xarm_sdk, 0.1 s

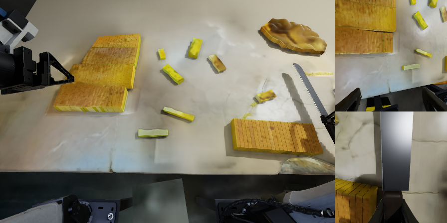R 278 -549 52, 23 19 -95, 5 -98 -18, 24. L 286 253 269, 38 -29 -88, -4 -95 30, 87. Camera 64 -7 557, 45 1 -89, 0 -100 -1
right.set_servo_cartesian([277.7, -549.2, 52.3, -169.2, -13.7, 0.1])
right.set_gripper_position(218)
left.set_servo_cartesian([286.0, 253.3, 268.8, 161.4, -22.0, 4.7])
left.set_gripper_position(792)

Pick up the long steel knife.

right.set_servo_cartesian([297.8, -522.1, 97.4, -166.0, -17.2, -5.1])
right.set_gripper_position(0)
left.set_servo_cartesian([292.6, 231.2, 259.6, 153.2, -19.8, 6.2])
left.set_gripper_position(728)
